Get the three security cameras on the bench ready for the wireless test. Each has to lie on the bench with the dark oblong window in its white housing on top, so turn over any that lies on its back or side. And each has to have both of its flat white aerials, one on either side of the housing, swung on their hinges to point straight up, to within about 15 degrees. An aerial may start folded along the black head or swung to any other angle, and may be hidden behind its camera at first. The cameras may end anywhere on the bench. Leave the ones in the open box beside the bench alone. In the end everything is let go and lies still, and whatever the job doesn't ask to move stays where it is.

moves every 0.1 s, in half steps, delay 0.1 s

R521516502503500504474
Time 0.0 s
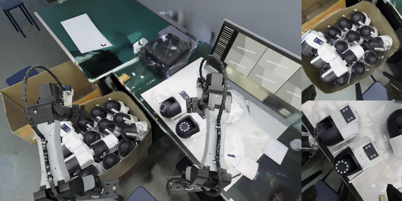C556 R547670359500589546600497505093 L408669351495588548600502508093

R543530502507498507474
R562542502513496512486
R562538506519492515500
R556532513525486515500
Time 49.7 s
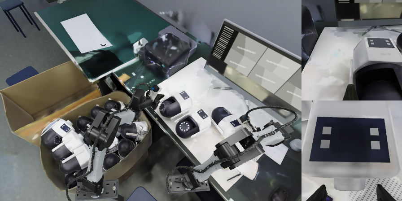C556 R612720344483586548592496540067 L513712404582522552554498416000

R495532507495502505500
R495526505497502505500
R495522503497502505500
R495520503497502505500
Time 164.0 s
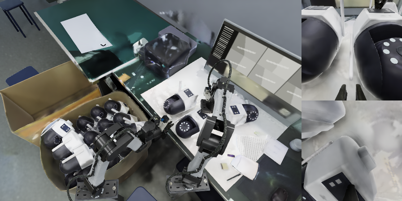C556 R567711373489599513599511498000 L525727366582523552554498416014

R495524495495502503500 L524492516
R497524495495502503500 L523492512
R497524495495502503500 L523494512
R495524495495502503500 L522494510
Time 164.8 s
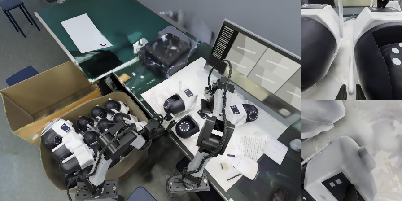C556 R567711373489599513599511498000 L529728369582523552554498416014

R497524495495502503500 L511492506
R497524495495502503500 L511490504
R495524495495502503500 L509490506
R495524495495502503500 L507490505
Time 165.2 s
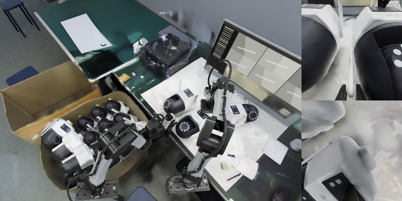C556 R567711373489599513599511498000 L530728369582523552554498416014

R495524495495502503500 L505496503
R497524495495502503500
R497524495495502503500
R497524495495502503500
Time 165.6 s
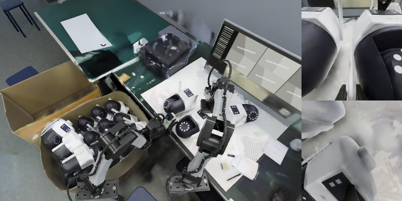C556 R567711373489599513599511498000 L531727370582522552554498416014

R497524495495502503500
R495524495495502503500
R495524495495502503500
R495524495495502503500
R497524495495502503500
R497524495495502503500 L500498500500500500492
R497524495495502503500 L500496500500500500492
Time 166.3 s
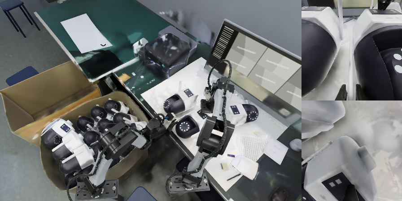C556 R567711373489599513599511498000 L531727370582522552554498416012

R497524495495502503500
R497524495495502503500
R495524495495502503500
R495524495495502503500
R495524495495502503500 L500482500502500498500
R497524495495502503500 L500466500503500495500
R497524495495502503500 L505440503506500491500
R497524495495502503500 L509416506509500486500
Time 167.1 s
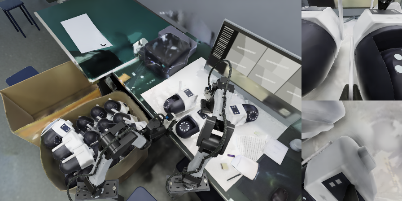C556 R567711373489599513599511498000 L531727370582523552554498416006

R495524495495502503500 L520394510512500479500
R497524495495502503500 L528372517517500474500
R497524495495502503500 L542354524522500467500
R495524493495502503500 L541358522522500467500
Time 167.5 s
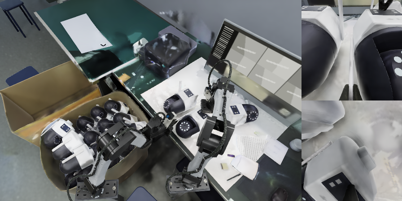C556 R567711374490598514599510497000 L531726370582525552554497416006

R490524490493502505500 L550342527527500462500
R484526481487500509500 L543352520525502462500
R481526477485500509500 L537360513525502462500
R479526476486500511500 L546360517525504462500
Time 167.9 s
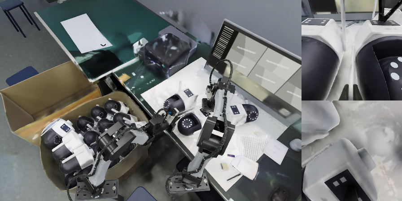C556 R569711376493598518600508497000 L534721373581522554556498417007

R479526476486500511500 L562350524526504458500
R477526476486500511500 L559352521526504458500
R476526474484498511500 L567368519522506467500
R479526476484498509500 L564406516511506482500
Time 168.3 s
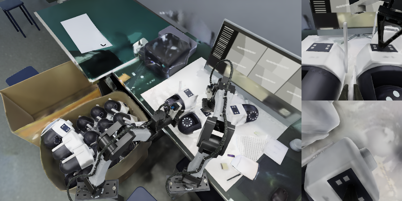C556 R569711376492598518599509496000 L540709378583511555556499417008

R488524482487500505500 L548440515506504489500
R498522488490500502500 L540462515495502505500
R497522486490500502500 L535472513487500519500
R497522486490500502500 L531476510489500516500
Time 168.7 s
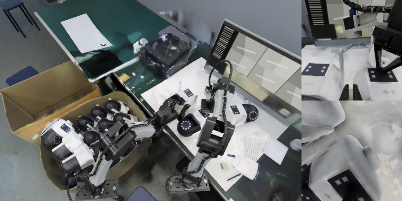C556 R567711375489598516599512497000 L547701381584509554554498416007

R498522488490500502500 L528484507486500523500
R497522486488500502500 L527486505486500523500
R497522486490500502500 L528488507487502525500
R498522488490500502500 L519490502491502516500
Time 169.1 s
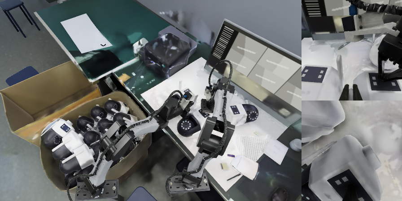C556 R567711375489598516599512497000 L552699383581524553555498417007

R498522488490500502500 L517492503493502514500
R498522488490500502500 L516492501493502514500
R498522488490500502500 L521494504493502516500
R498522488490500502500 L519494504493502516500
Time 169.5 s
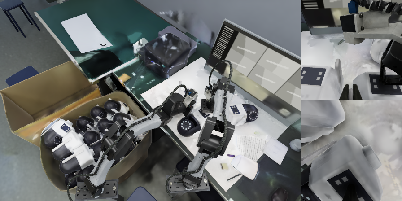C556 R567711375489598516599512497000 L553699385579533552555498417007

R498522488488500502500 L519496504493502516500
R498522488490500502500 L516496501494502511500
R498522488490500502500 L512496498497502507500
R498522488490500502500 L507496496
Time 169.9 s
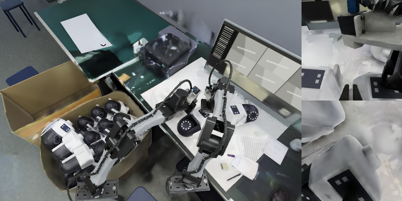C556 R567711375489598516599512497000 L556699386576542550556499417007

R498522488490500502500 L505496495
R498522488488500502500 L505496495
R498522488490500502500 L505496495
R498522488490500502500 L505496495
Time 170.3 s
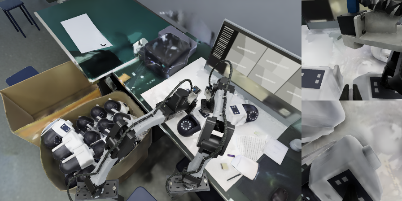C556 R567711375489598516599512497000 L556699386576543550556499417007

R498522488490500502500 L505496495
R498522488490500502500 L505496495
R498522488490500502500 L505496497
R498522488490500502500 L505496497
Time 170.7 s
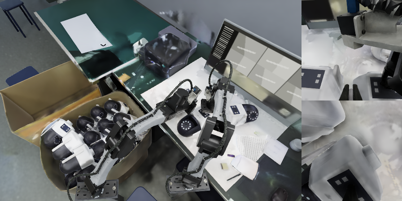C556 R567711374489598516599512497000 L556699386575543550556499417007

R498522488490500502500 L504496497
R498522488490500502500 L504496497
R498522488490500502500 L504496497
R498524488490500502500 L504496497
R498522488490500502500 L504496497
R498522488490500502500 L504496497
R498522488490500502500 L504496497
R498522488490500502500 L504496497
R498522488490500502500 L501496496500500498508
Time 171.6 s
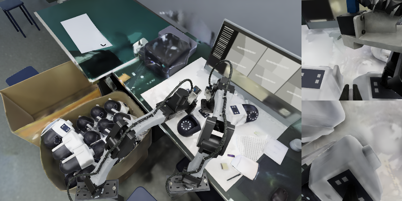C556 R567711374489598516599512497000 L556699386575543550556499417007

R498524488490500502500 L499494494500500498508
R498522488490500502500 L474482481500500498506
R498522488490500502500 L449470469
R498522488490500502500 L441480449
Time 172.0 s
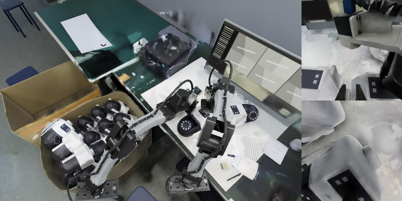C556 R567711374489598516599512497000 L556699385575543550555499417014

R498522488490500502500 L446488435502500498500
R496522491490500502500 L457490429507502493500
R495524493490500502500 L464492420510502488500
R493524495493500504500 L470492412509504486500
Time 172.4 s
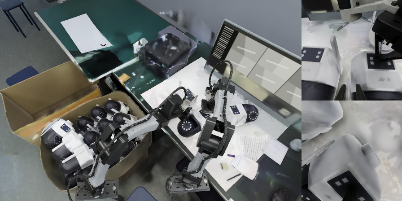C556 R568711373490598515599511496000 L546702376574545550556500417014

R492524500495498505500 L474492409511504484500
R491526504495498505500 L473496414511502482500
R491526504495498505500 L464504424509498484500
R494526501495498503500 L469508429509496482500
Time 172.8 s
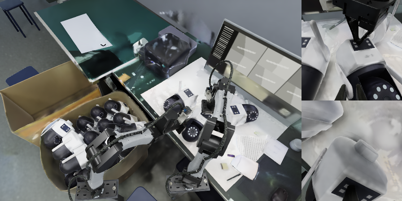C556 R567711373489598514599511496000 L543705361577540549553502415015

R496526501494498501500 L480504429510496478500
R496526501494500501500 L485502438510494478500
R498526500494500501500 L493506456508492480500
R502526498492500500500 L490504490507486482500
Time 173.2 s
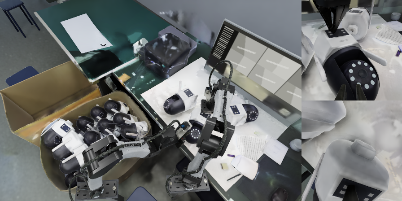C556 R566711373488598515599513496000 L543710344583533545548501412015

R505526497491500498500 L490508510505482485500
R505526497491500498500 L485528517502482491500
R505526497491500498500 L480544520498482498500
R505526497491500498500 L481548516496484503500
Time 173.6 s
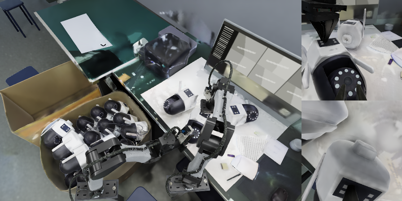C556 R566711373487598515599514497000 L546707340586522547548500412015

R507526496491500498500 L481542516496484503500
R507526496491500498500 L479542518498484502500
R507526496491500498500 L479544518497484505500
R507526496491500498500 L479546518497484505500
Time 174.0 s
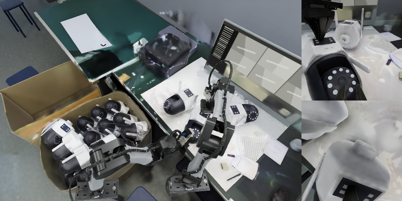C556 R566711373487598515599514497000 L548709338586520547548499412015

R507526496491500498500 L477546519497486505500
R507526496491500498500 L474542524497486505500
R507526496491500498500 L471540526495486507500
R507526496491500498500 L471536526495484507500
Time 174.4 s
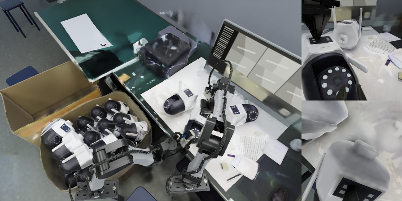C556 R566711373487598515599514497000 L549710337586518547548499412015

R507526496491500498500 L471536526496484509500
R507526496491500498500 L471536526496486509500
R507526496491500498500 L471538526496486509500
R507526496491500498500 L474534524496488509500
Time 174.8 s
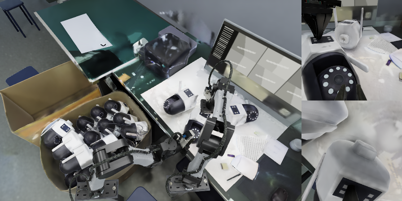C556 R566711373487598515599514497000 L548711338585519548549499413015

R507526496491500498500 L481526518497492507500
R507526496491500498500 L489512515498494502500
R507526496491500498500 L492506510
R507526496491500498500 L496504503
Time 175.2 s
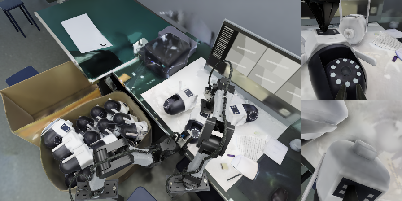C556 R566711373487598515599514497000 L546714340583522552553499415015

R507526496491500498500
R507526496491500498500
R507526496491500498500
R507526496491500498500
R504526497491500498500 L488494500502494498515
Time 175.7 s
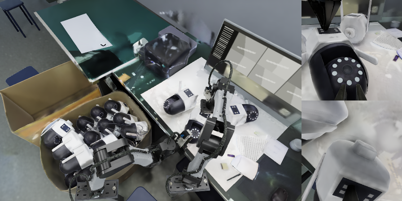C556 R566711373487598515599514497000 L545715340583522552553499415015

R500526500491500498500 L474486501505486495515
R495526503491500498500 L462480512510476490508
R489526506491500498500 L459462520515468483500
R489526506491500498500 L463448530520462478500
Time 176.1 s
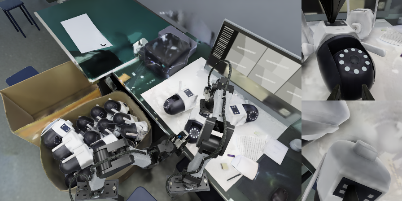C556 R564711374487598516599514497000 L540718341578523558560501420029

R491524506491502498500 L469446531522460475500
R496524503491504496500 L474456534522460477500
R502522500489504494500 L474472536518462480500
R504522499491504494500 L483478526516472487500
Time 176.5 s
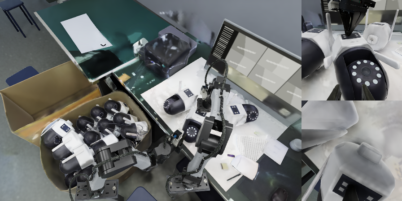C556 R561711376485598516599515498000 L535714347567510573574500432029

R504522499491502494500 L488470523514478487500
R505522497491502496500 L494464522514482487500
R505522497491502496500 L500466522512484489500
R505522497491502496500 L502474520511486492500
